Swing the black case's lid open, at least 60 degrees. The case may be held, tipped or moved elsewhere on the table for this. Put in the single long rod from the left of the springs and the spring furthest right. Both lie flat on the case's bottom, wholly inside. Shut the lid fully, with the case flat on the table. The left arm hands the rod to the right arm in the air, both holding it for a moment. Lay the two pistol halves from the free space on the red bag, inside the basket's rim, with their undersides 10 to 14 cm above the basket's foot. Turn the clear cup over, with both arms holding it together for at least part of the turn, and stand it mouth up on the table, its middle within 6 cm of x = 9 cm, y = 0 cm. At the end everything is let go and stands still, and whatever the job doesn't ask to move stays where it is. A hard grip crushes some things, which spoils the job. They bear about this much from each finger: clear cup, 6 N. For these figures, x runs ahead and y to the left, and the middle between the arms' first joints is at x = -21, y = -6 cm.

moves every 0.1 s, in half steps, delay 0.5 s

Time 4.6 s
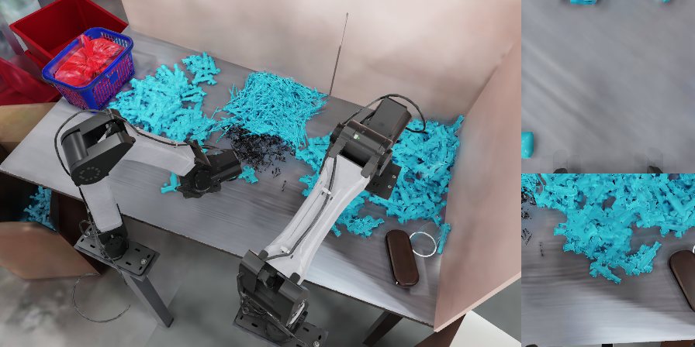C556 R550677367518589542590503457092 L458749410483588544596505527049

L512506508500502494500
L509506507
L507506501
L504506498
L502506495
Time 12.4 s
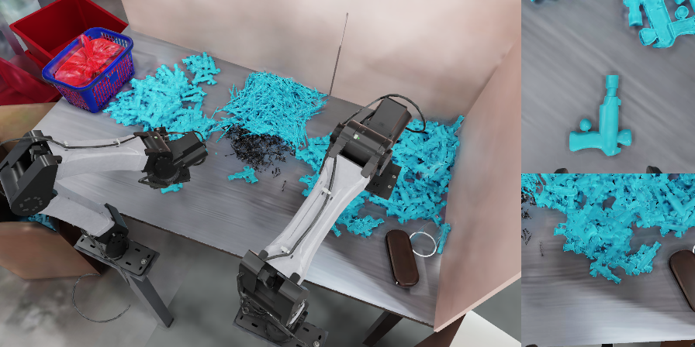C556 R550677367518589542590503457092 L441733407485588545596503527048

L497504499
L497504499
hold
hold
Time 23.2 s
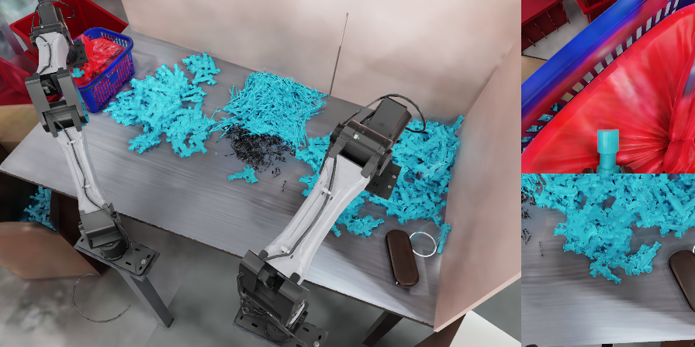C556 R550677367518589542590503457092 L358719503479583551593501536018

L502492499503500501521
L501492497501500502515
L497494493
L497494493
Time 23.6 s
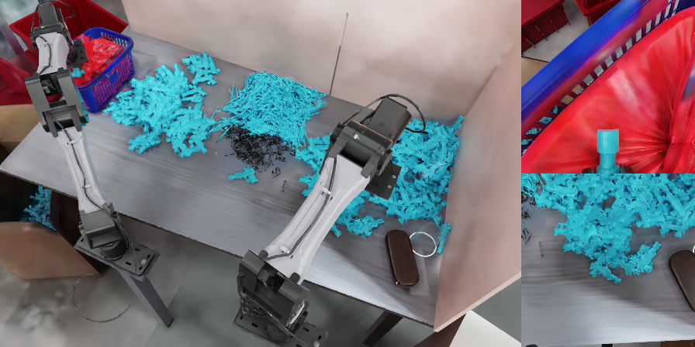C556 R550677367518589542590503457092 L357719503479583552593501536018

L497494493
L497494493
L498494494
L498494494
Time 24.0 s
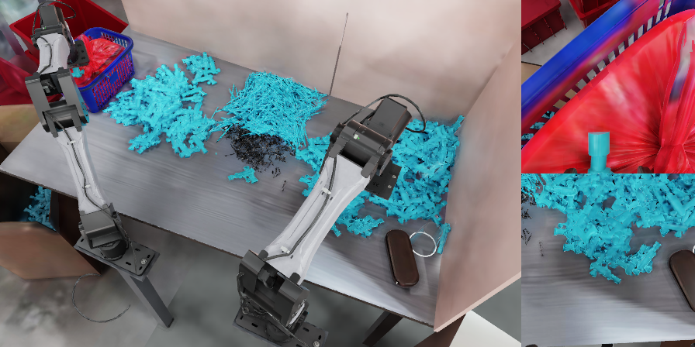C556 R550677367518589542590503457092 L358719504480582554594500535037

L498494494
L498494494
L498496496
L499496498
L500494500
L501494502
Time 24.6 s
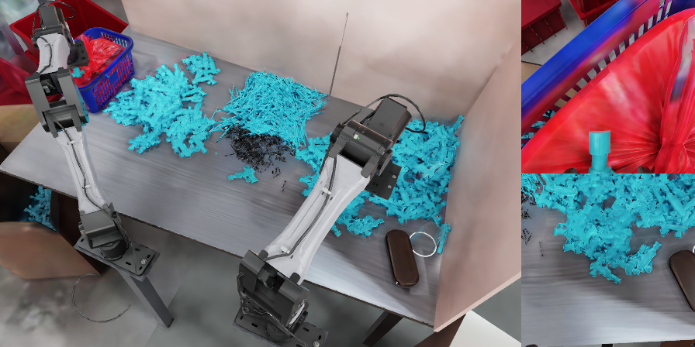C556 R550677367518589542590503457092 L358719504480582553594500535037

L501494502
L499494503
L499494503
L500494504
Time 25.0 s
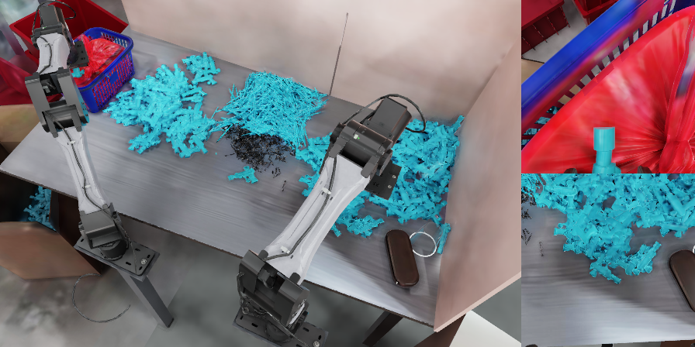C556 R550677367518589542590503457092 L358719503479583552594501535037

L506480498502502499505
L510464494500504500505
L534436482504512500508
L555410475510520502506
L594418446507532501500
L630448422500542500500
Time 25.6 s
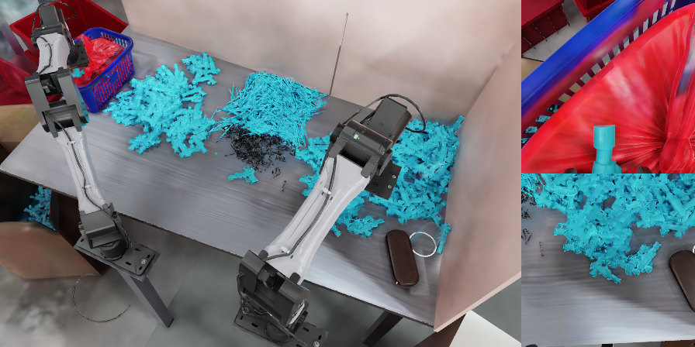C556 R550677367518589542590503457092 L358719503479583552594501535038

L662484415497554497500
L670500425497560497500
L661508433500562496500
L653508434503564497500
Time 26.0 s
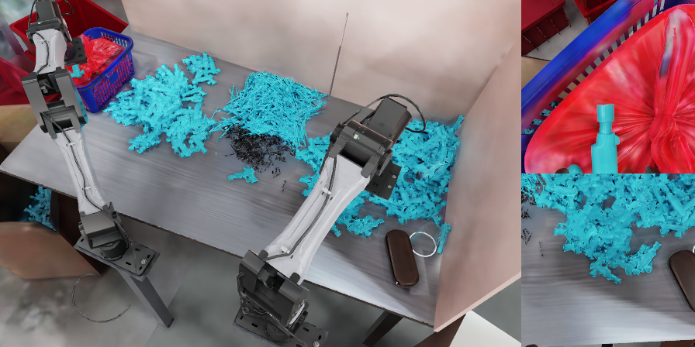C556 R550677367518589542590503457092 L360710498479582553594503533047

L651520431505566496500
L651532426503566497500
L653542426502566495500
L651546424500566496500
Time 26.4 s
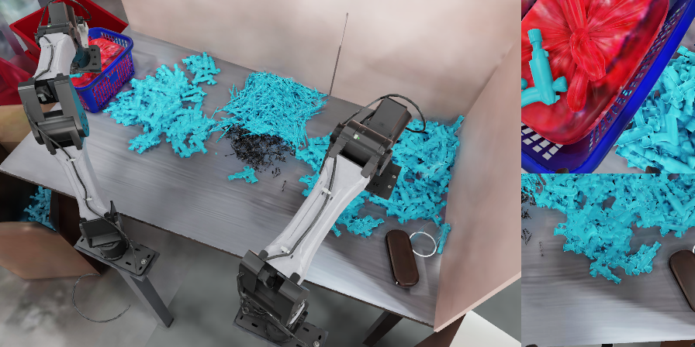C556 R550677367518589542590503457092 L382705480490585552599505510047

L651546424502566495500
L652546422501564493500
L651544420501564493500
L650544418501564493500
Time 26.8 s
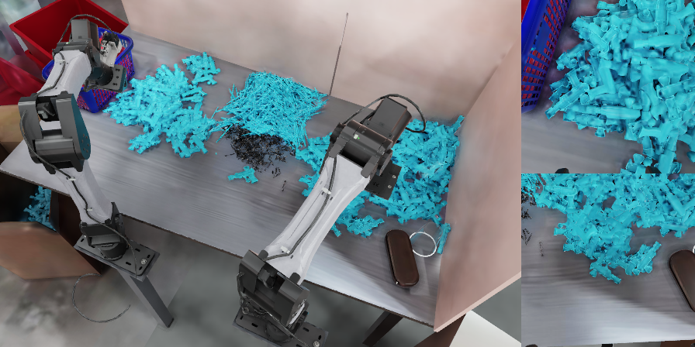C556 R550677367518589542590503457092 L404707464505586550598506480047

L651544420501562493500
L653544419501560491500
L653546419501556491500
L650550418500552489500
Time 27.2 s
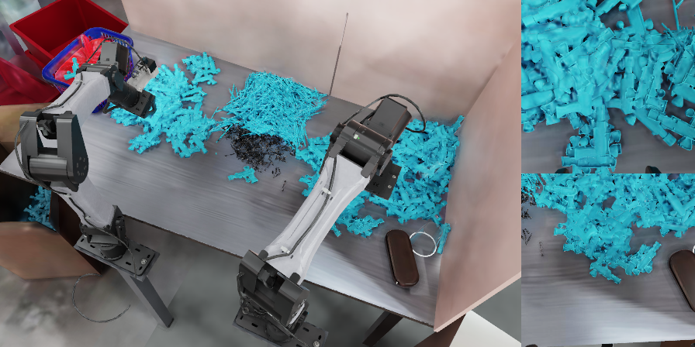C556 R550677367518589542590503457092 L426715449519588543586506450047

L638558415498546490500
L626568413492540492500
L596566430490528496500
L573564446488518498500
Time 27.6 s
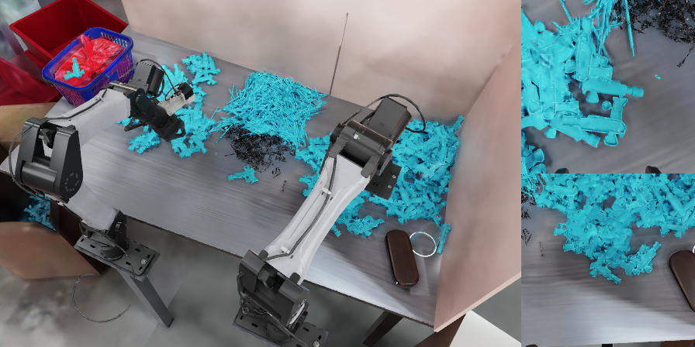C556 R550677367518589542590503457092 L448721434531589534566506425047

L542550470488506498500
L524538486491500499500
L515532494491498499500
L512532493491498499500
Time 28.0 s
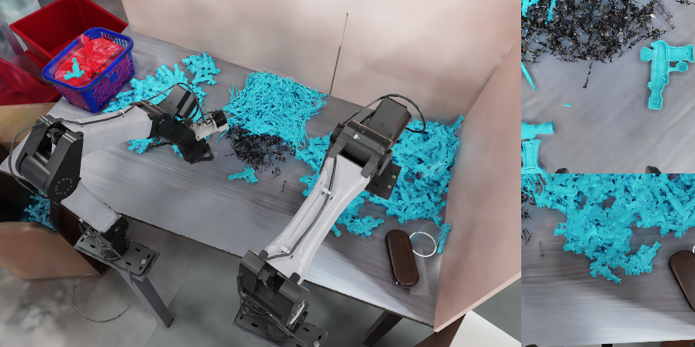C556 R550677367518589542590503457092 L468728419540588524542506410047

L510532492491498499500
L510532492491498499500
L509528490492498501500
L508514492
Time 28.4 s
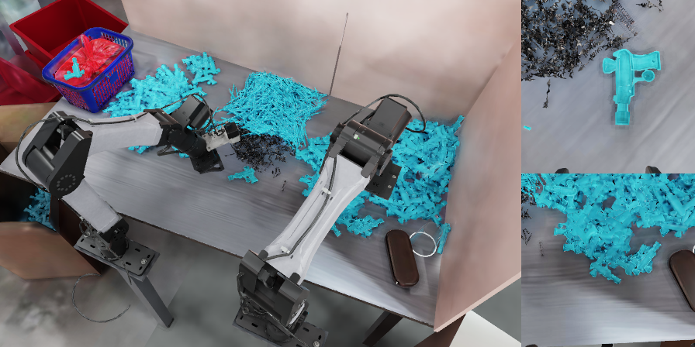C556 R550677367518589542590503457092 L473731414542588521536505407047

L507504495
hold
hold
hold
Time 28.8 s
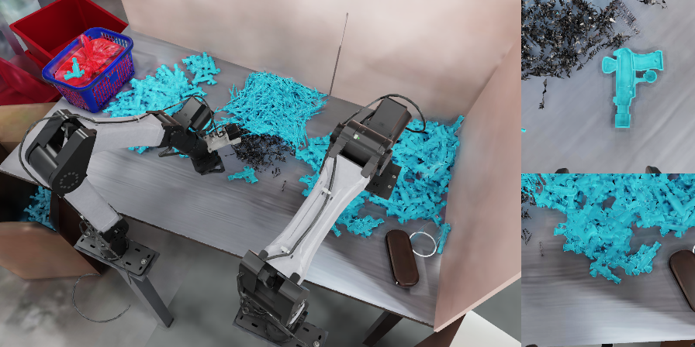C556 R550677367518589542590503457092 L474734414541589520538503407047

hold
hold
L518504506501500497500
L532506515502498495500
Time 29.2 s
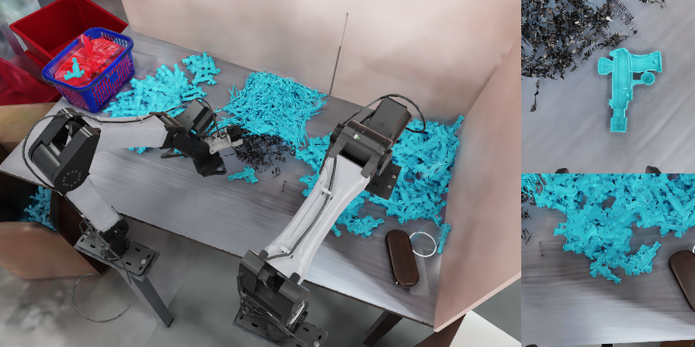C556 R550677367518589542590503457092 L475735414542589519538502408047

L554518516502500495500
L571520520504500494500
L566520523507502495500
L555514529510500494500
L535506531510496494500
L525504529510496494500
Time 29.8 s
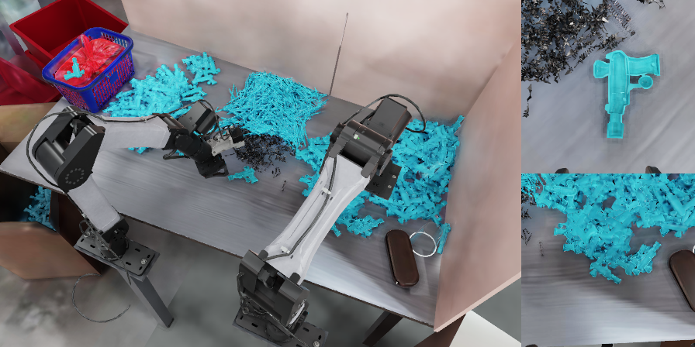C556 R550677367518589542590503457092 L477739413541590517538500407047

L518502527511496495500
L514508522509496496500
L507516517506498500500
L500522511505498502500
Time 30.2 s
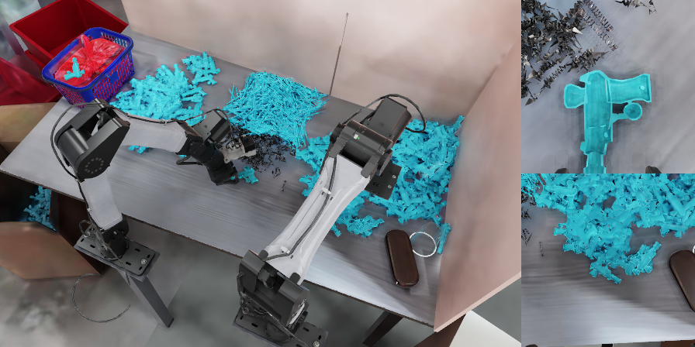C556 R550677367518589542590503457092 L483745412541590514536498407047

L495522509504498505500
L494520507504498505500
L497512508503498503500
L495510509503498503500
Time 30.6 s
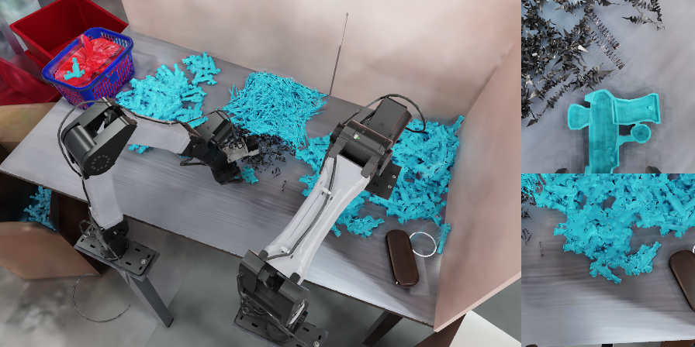C556 R550677367518589542590503457092 L486747414544588516536499407047

L493510505504498505500
L492510506502498506500
L492510506502498506500
L491510504502498506500
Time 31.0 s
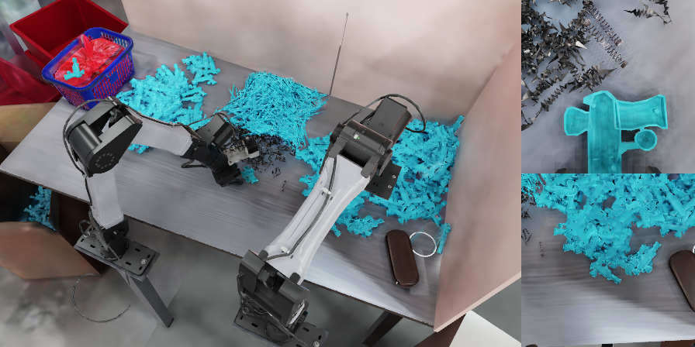C556 R550677367518589542590503457092 L486749415544588516536499407047

L491508504502498506500
L491508504502498506500
L493508503
L492508501
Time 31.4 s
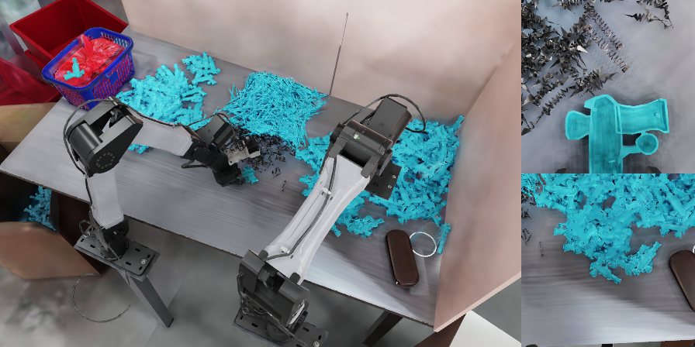C556 R550677367518589542590503457092 L486749415544588517536499407047

L492508501
L493508499
L493508499
L493508499
L493508499
L492508497
L493508499
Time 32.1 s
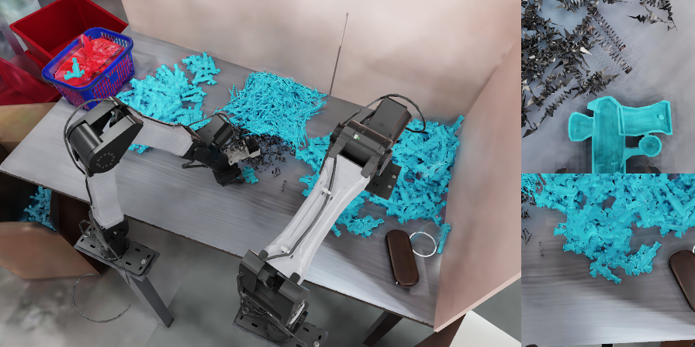C556 R550677367518589542590503457092 L487749415544588518536500407047

L493506499
L493506499
L493506499499498503463
L495506498499498503463
L494506492494500502480
L495506487494502502493
L495506487494502502493
L495506487494502502493
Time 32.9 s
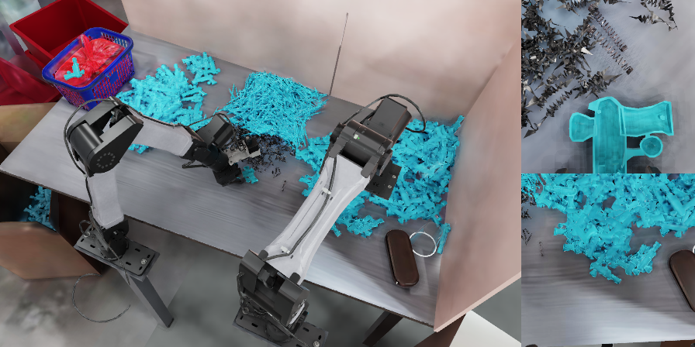C556 R550677367518589542590503457092 L486749416544588519537502407038

L495506487494502502490
L495506487494502502490
L495506487494502502490
L495506487494502502490
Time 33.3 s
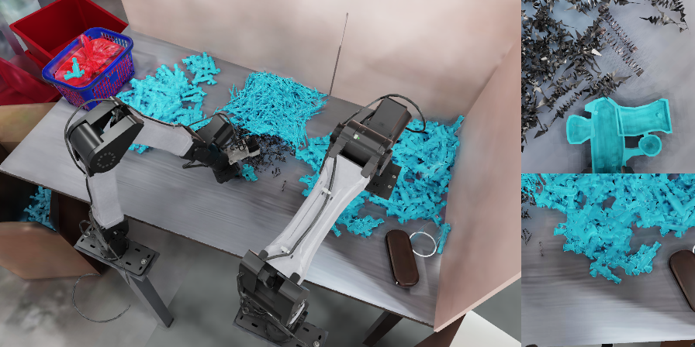C556 R550677367518589542590503457092 L486750417543588520538503407018

L495506487494502502490
L495506487494502502490
L495506487493502503490
L495506487493502503490
L495506487494502502490
L495506487494502502490
L495506487493502503490
L480492482488498507490
L464478476484494513490
L445436503489482509490
L425398527491472504490
L412362565500458496490
L421334598513452484490
L428326614520450476490
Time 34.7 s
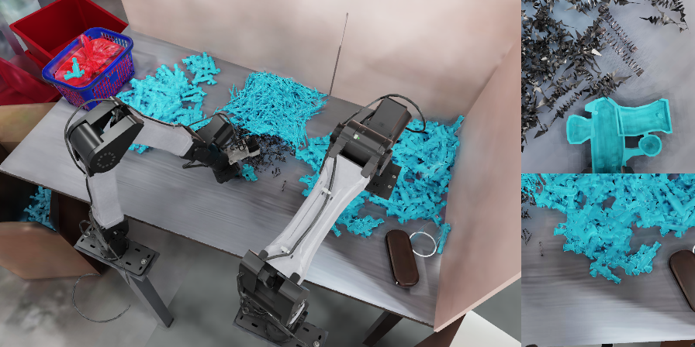C556 R550677367518589542590503457092 L486750417543588520538503407018

L424334618524450475490
L406360619523446477490
L396376621524446479490
L388388622525444481490
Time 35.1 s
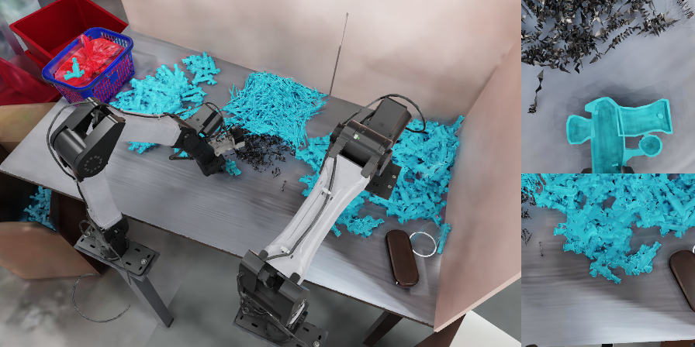C556 R550677367518589542590503457092 L473743421533592520551501414018

L386388627527444482490
L387394629528444484490
L386404632524444486490
L382412629523442488490
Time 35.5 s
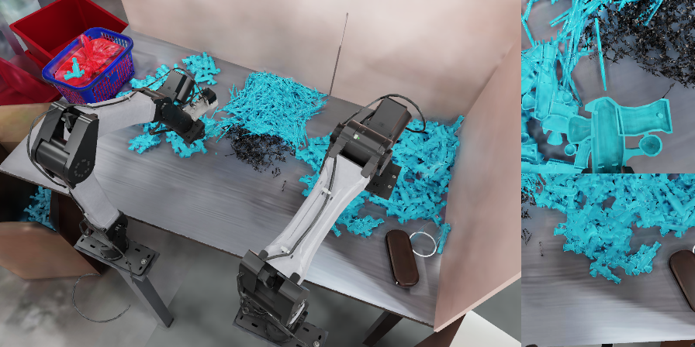C556 R550677367518589542590503457092 L457727439529589536574503432018

L380410628525442487490
L381408625526446489490
L382406627528450490490
L382416627525456492490
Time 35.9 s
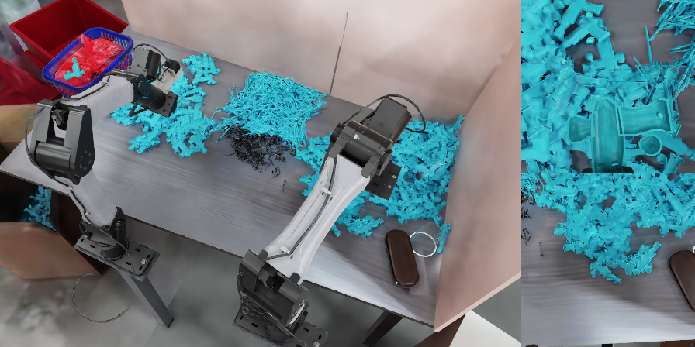C556 R550677367518589542590503457092 L436718458518585550591505459018

L382428623523462493490
L378444618519470494490
L374456613515474494490
L374450624523478497490
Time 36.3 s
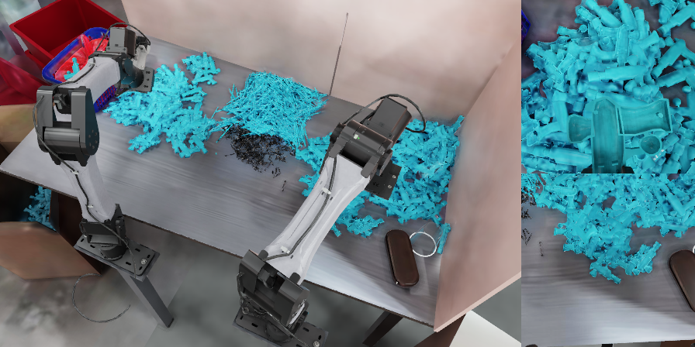C556 R550677367518589542590503457092 L413713480501581558599505491018

L378438633532480498490
L413450603532486498490
L444466573528492499490
L477488533518496497490
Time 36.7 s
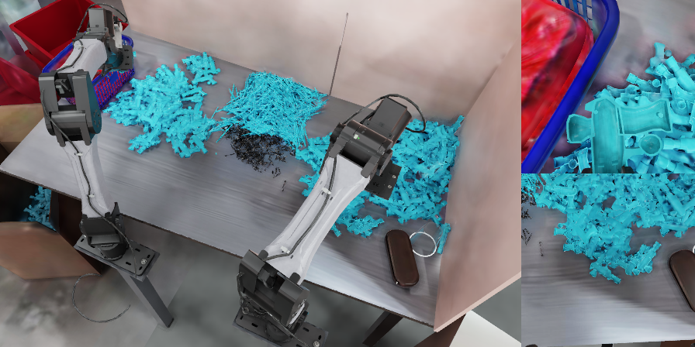C556 R550677367518589542590503457092 L393713499491579560599504510018

L491490525518500497490
L498478520519500499490
L501484513514500498490
L502484506509500496490
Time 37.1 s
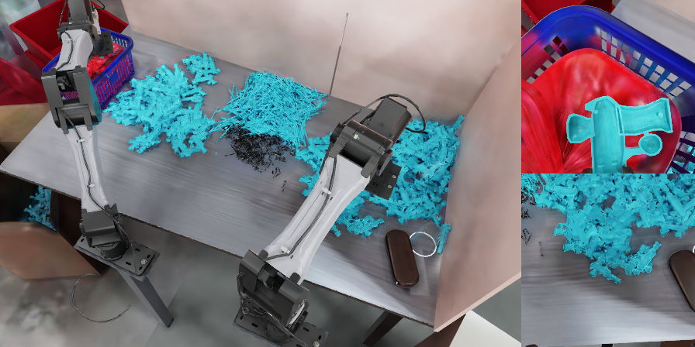C556 R550677367518589542590503457092 L376715515485576563598503520018

L502486504507500495490
L502486499505500496490
L503486501505500496490
L502486499505500496490
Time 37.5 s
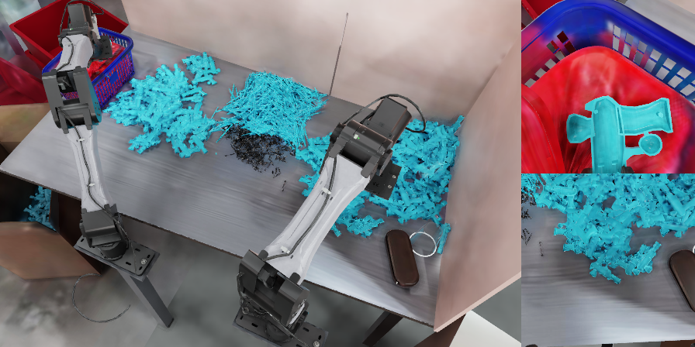C556 R550677367518589542590503457092 L374719517484574565598503521018

L502486499505500496490
L504486498503500497521
L506488498502502495521
L506486498503502497515
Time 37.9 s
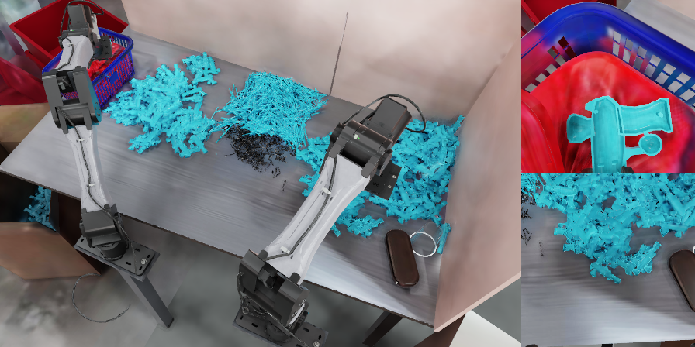C556 R550677367518589542590503457092 L374719518483573567598503521018

L496488495
L496486495
L496486495
L496486495
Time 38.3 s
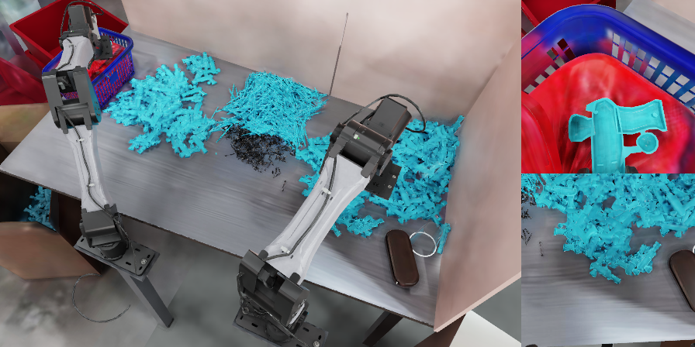C556 R550677367518589542590503457092 L375719518484572567598502520037

L496486495
L497488497
L497488497
L497488499
